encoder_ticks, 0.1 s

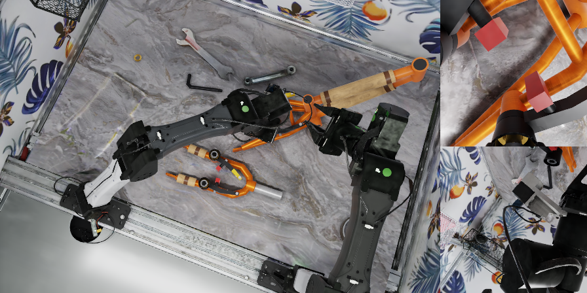R joints 3 87 96 -59 -43 101, 363 -172 325, 43 71 -56, -84 9 -53, 40. L joints -46 131 122 -61 3 -44, 359 -82 109, 19 -28 -94, -7 -96 27, 28. Camera 15 -73 1181, 23 8 -97, 35 -94 0
2085,3035,3142,1382,1563,3196,40,1523,3539,3437,1356,2082,1548,28

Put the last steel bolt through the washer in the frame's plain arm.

2085,3035,3142,1382,1563,3196,40,1524,3526,3448,1335,2081,1552,28
